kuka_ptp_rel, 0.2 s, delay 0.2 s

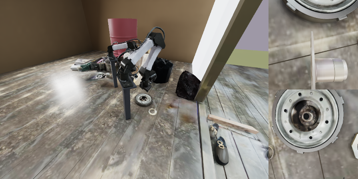R joints 8 144 26 43 -16 -18, 225 -226 246, 21 33 -92, 49 -85 -19, 55. L joints -40 169 47 55 17 14, 195 84 156, 11 -46 -88, -85 -50 16, 4. Camera -146 -899 789, 29 76 -58, 94 -35 0

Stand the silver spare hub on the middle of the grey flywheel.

R: PTP_REL {A1 1.99, A2 -1.65, A3 -0.96, A4 0.32, A5 -1.61, A6 -0.91}
R: GRIP(55.3)
L: PTP_REL {A1 0.12, A2 -0.24, A3 1.01, A4 0.47, A5 3.38, A6 -7.78}
L: GRIP(0.0)
